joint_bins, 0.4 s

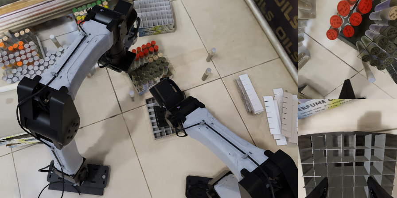R joints 41 86 49 -39 7 21, 234 -54 49, 26 6 -96, 32 -95 3, 63. L joints -17 110 97 -78 1 3, 343 126 129, -2 0 -100, -34 -94 1, 0. Camera 35 -3 810, 30 3 -95, 11 -99 0

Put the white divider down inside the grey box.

127 130 126 132 126 126 154 128 128 128 128 128 128 0
